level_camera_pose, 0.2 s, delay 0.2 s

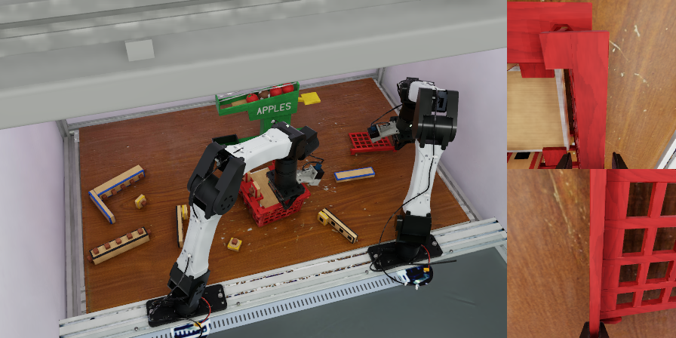R 487 1124 1127, 0 100 5, -10 -5 99, 5. L 99 1061 839, 3 100 -3, 45 -4 -89, 27. Camera 1164, 1 74 67, 100 -1 0
R622781532500600505490495599005 L525765460503600497545496411027

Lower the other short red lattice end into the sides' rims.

R622776533501600509489491599000 L525765460503600497545496411028
